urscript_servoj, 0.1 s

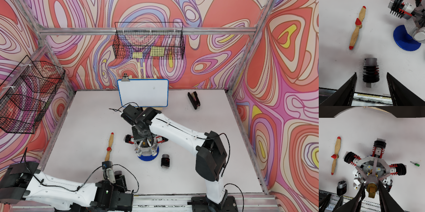R joints 53 109 101 -66 11 38, 277 13 171, 31 9 -95, 25 -97 -1, 28. L joints -93 74 34 -56 -40 -109, 102 144 69, 65 4 -76, 20 -97 11, 61. Camera -124 -58 881, 64 0 -77, -1 -100 0
servoj([0.9279, 1.9103, 1.7569, -1.1515, 0.1950, 0.6599]) # right
rq_move(174) # right
servoj([-1.6208, 1.2954, 0.5987, -0.9714, -0.6991, -1.8987]) # left
rq_move(76) # left

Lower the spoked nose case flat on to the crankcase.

servoj([0.9236, 1.9110, 1.7078, -1.1277, 0.1924, 0.6651]) # right
rq_move(255) # right
rq_move(74) # left
